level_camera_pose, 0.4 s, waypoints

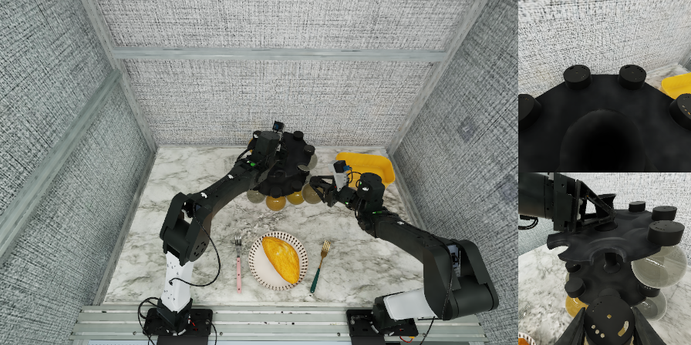R 202 680 515, -70 23 68, 71 12 69, 41. L 75 644 644, 36 40 84, 92 -1 -39, 37. Camera 888, 0 77 63, 100 0 0
R551670379430523568571512569041 L519661411536540584592499461037

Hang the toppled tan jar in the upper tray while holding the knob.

R547662384430513570571503571035 L519661411536541584592499461032
